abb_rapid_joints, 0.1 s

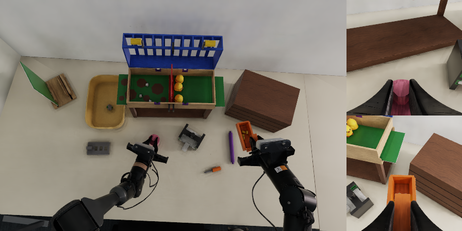R joints -10 66 -59 28 43 -37, 334 -278 297, 74 19 -64, 25 -97 0, 16. L joints -49 110 -38 -41 -44 17, 355 52 85, 84 -26 -47, -29 -96 0, 15. Camera 195 -3 1002, 28 -2 -96, 5 -100 3
T_ROB_R: MoveAbsJ [-10.5,65.8,-59.4,28.2,43.1,-36.8], vmax, fine, tool0;
T_ROB_R: g_MoveTo 15.8;
T_ROB_L: MoveAbsJ [-48.6,110.1,-37.8,-41.2,-43.5,17.2], vmax, fine, tool0;
T_ROB_L: g_MoveTo 15.4;

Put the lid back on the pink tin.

T_ROB_R: g_MoveTo 0.0;
T_ROB_L: MoveAbsJ [-48.9,112.0,-37.1,-40.1,-46.7,15.2], vmax, fine, tool0;
T_ROB_L: g_MoveTo 10.3;
